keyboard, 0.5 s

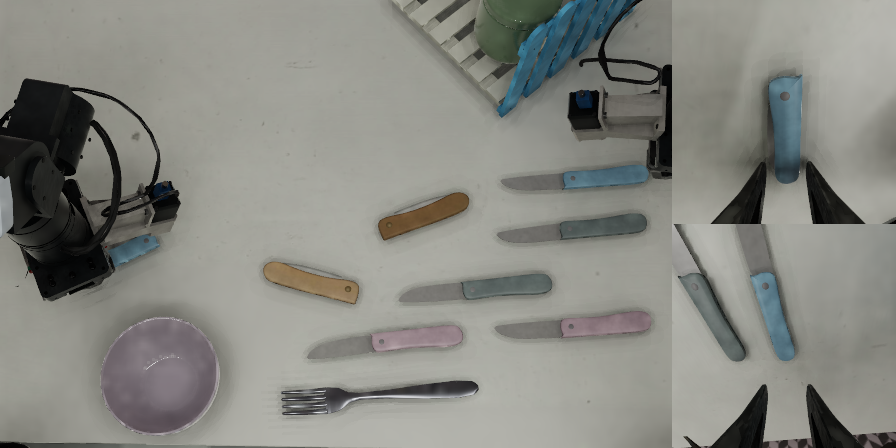R 322 797 343, 2 100 3, 13 -3 99, 35. L -265 838 241, 0 100 -1, 42 -1 -91, 36. Camera 853, -1 95 32, 100 1 0

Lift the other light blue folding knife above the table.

R> f1 s1 L> a1 x36
